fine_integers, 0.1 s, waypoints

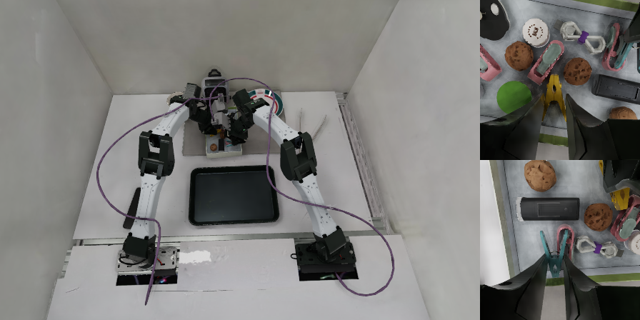R 463 3 50, 2 57 -82, 100 1 3, 18. L 532 81 40, 14 -69 -71, -98 -22 2, 22. Camera -160 4 969, 50 -2 -87, -3 -100 1
46254,319,4957,-18691,-19014,-6074,1781,53186,8084,4018,19793,-15696,7873,2197

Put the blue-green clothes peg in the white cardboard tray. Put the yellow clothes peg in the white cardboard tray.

44962,730,4033,-18530,-19001,-5463,0,53186,8084,4018,19814,-15658,7836,3119
